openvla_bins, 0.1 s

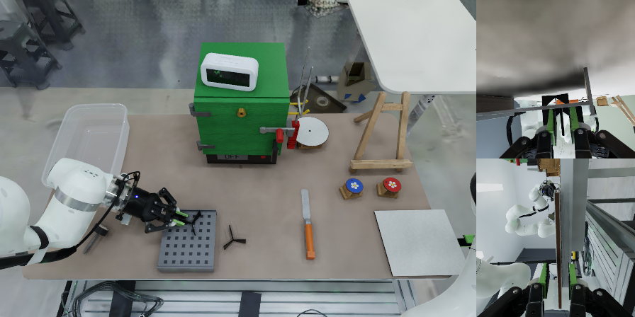R 656 237 874, -100 1 0, 0 56 83, 28. L -164 175 870, 81 43 39, 19 -83 53, 20. Camera 867, -1 -56 -83

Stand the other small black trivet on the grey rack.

128 128 128 128 128 128 82 127 128 127 128 128 128 58
